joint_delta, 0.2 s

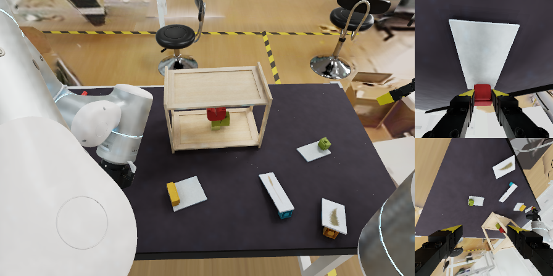R joints -98 107 -14 100 -48 16 -141, 646 -453 272, 19 56 -81, -57 73 37, 86. L joints 138 42 39 113 54 34 -90, 433 319 27, -62 32 -72, -46 -89 -1, 31. Camera 136 27 740, 64 -1 -77, -2 -100 0

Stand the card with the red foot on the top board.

R500500500500500500500501 L517533478517502480507469
